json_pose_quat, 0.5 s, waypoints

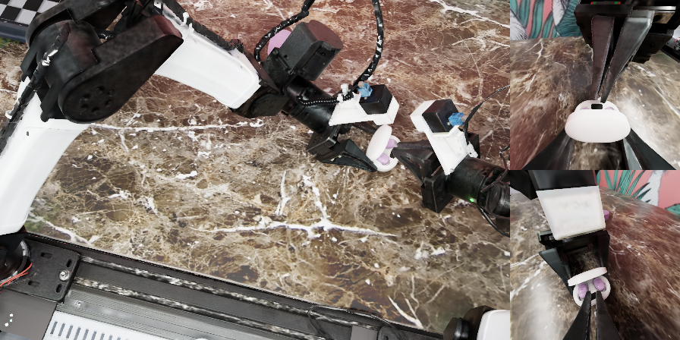R 275 -200 43, 45 75 -48, 86 -52 -2, 5. L 288 -163 12, -16 -89 -43, -98 18 1, 57. Camera -94 -70 700, 40 10 -91, 23 -97 0
{"right": {"position": [0.275, -0.200, 0.043], "rotation": [0.256, -0.752, -0.419, -0.440], "gripper": 0.005}, "left": {"position": [0.288, -0.163, 0.012], "rotation": [0.411, 0.545, -0.648, 0.338], "gripper": 0.057}}

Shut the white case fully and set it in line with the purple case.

{"right": {"position": [0.279, -0.181, 0.077], "rotation": [0.240, -0.704, -0.466, -0.479]}, "left": {"rotation": [0.411, 0.544, -0.648, 0.338], "gripper": 0.053}}
